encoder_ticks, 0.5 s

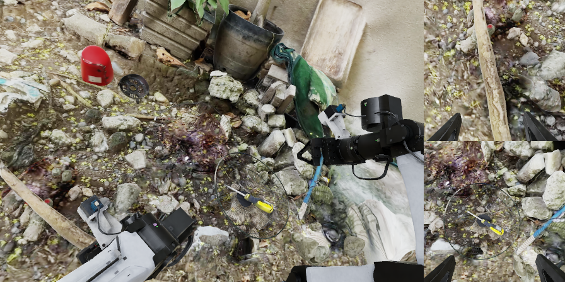R joints -13 77 98 -83 -6 -11, 278 -349 318, 48 0 -88, -2 -100 -1, 95. L joints -57 80 53 -65 -37 -92, 201 179 129, 49 35 -79, 56 -83 -3, 71. Camera 2 198 725, 56 -44 -70, -27 -90 34
1896,2923,3165,1100,1984,1928,95,1394,2957,2651,1303,1627,1006,71

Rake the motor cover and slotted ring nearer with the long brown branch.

1896,2923,3165,1100,1984,1928,95,1334,3062,2666,1264,1596,795,70
